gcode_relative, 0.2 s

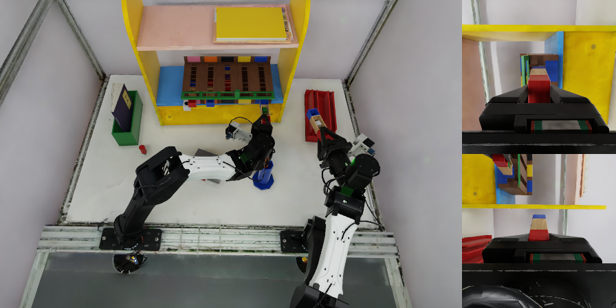R 257 -301 294, 97 26 -5, 5 1 100, 24. L 367 -141 206, 98 -20 -10, -10 1 -99, 24. Camera -198 -24 969, 49 -1 -87, 1 -100 1

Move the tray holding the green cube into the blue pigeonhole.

T1 G91 G1 X0.0 Y0.0 Z0.0 A0.0 B0.0 C0.0 S18.9
T2 G91 G1 X6.7 Y0.7 Z0.1 A-0.3 B0.1 C0.2 S18.8
